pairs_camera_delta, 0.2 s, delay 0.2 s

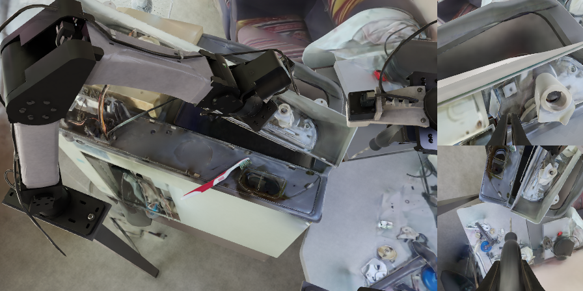R 262 -19 504, -13 27 95, 5 -96 28, 23. L 92 -83 759, 37 0 93, 68 69 -27, 7. Camera 705, 0 -45 -89

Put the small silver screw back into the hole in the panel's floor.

R: rotation rx=+0.1 ry=-0.1 rz=+0.1 grip=-23 | L: position x=+7 y=-10 z=-6 rotation rx=+2.0 ry=+1.6 rz=-1.5 grip=-4
